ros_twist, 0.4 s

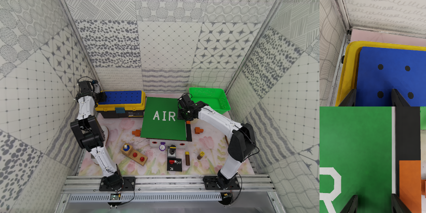R 377 -95 155, 44 9 -89, -6 -99 -13, 45. L 516 475 196, 71 -2 -70, 7 -99 10, 47. Camera -132 80 886, 63 -2 -77, -1 -100 2

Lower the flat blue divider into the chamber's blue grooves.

right_twist: {linear: {x: 0.000, y: 0.000, z: 0.000}, angular: {x: 0.00, y: 0.00, z: 0.00}}
right_gripper: {position: 0.045}
left_twist: {linear: {x: -0.017, y: -0.017, z: 0.000}, angular: {x: 0.01, y: 0.01, z: 0.08}}
left_gripper: {position: 0.047}
